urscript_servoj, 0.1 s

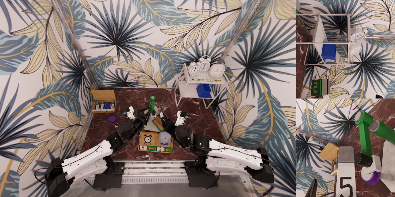R joints 68 57 45 -8 37 73, 221 -47 277, 84 46 -29, 1 -54 -84, 20. L joints -52 54 36 19 -14 -90, 254 48 315, 79 -62 0, 0 0 100, 56. Camera -94 68 887, 62 -3 -79, -1 -100 3
servoj([1.1860, 0.9869, 0.7848, -0.1431, 0.6474, 1.2724]) # right
rq_move(199) # right
servoj([-0.9034, 0.9439, 0.6302, 0.3348, -0.2492, -1.5623]) # left
rq_move(98) # left

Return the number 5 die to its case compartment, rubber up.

servoj([1.0421, 1.0797, 0.7318, 0.3039, 0.3687, 1.4582]) # right
rq_move(239) # right
rq_move(96) # left
